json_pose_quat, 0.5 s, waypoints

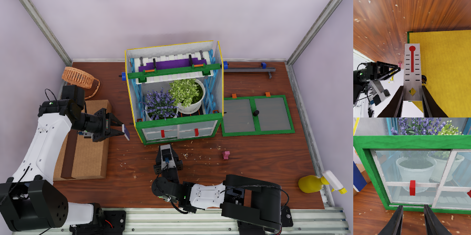R 246 54 106, 98 16 -15, 16 -99 0, 34. L 295 209 176, 10 -67 -73, 99 9 5, 29. Camera 9 11 875, 42 0 -91, -2 -100 -1
{"right": {"position": [0.246, 0.054, 0.106], "rotation": [0.051, -0.756, -0.062, -0.650], "gripper": 0.034}, "left": {"position": [0.295, 0.209, 0.176], "rotation": [0.286, 0.635, 0.680, -0.228], "gripper": 0.029}}

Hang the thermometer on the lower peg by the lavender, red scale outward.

{"left": {"position": [0.320, 0.210, 0.171], "rotation": [0.274, 0.636, 0.679, -0.243], "gripper": 0.000}}
